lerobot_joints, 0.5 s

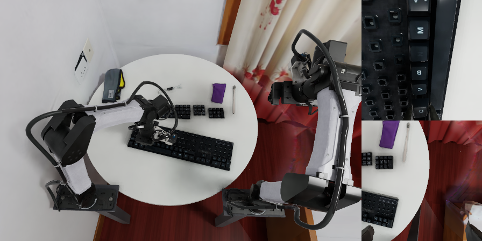R joints -13 78 98 -85 -6 -12, 272 -354 310, 44 2 -90, 1 -100 -2, 92. L joints -42 104 67 -54 0 59, 232 103 43, -1 1 -100, -98 19 2, 15. Camera -149 -24 869, 51 0 -86, 3 -100 2
{"right_j1.pos": -13.5, "right_j2.pos": 77.7, "right_j3.pos": 97.9, "right_j4.pos": -85.1, "right_j5.pos": -6.5, "right_j6.pos": -11.9, "right_grip.pos": 100, "left_j1.pos": -42.0, "left_j2.pos": 104.3, "left_j3.pos": 66.9, "left_j4.pos": -54.4, "left_j5.pos": 0.5, "left_j6.pos": 59.3, "left_grip.pos": 16}

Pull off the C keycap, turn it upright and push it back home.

{"right_j1.pos": -13.5, "right_j2.pos": 77.7, "right_j3.pos": 97.9, "right_j4.pos": -85.1, "right_j5.pos": -6.5, "right_j6.pos": -11.9, "right_grip.pos": 100, "left_j1.pos": -42.0, "left_j2.pos": 105.2, "left_j3.pos": 65.8, "left_j4.pos": -52.4, "left_j5.pos": 0.5, "left_j6.pos": 59.0, "left_grip.pos": 10}
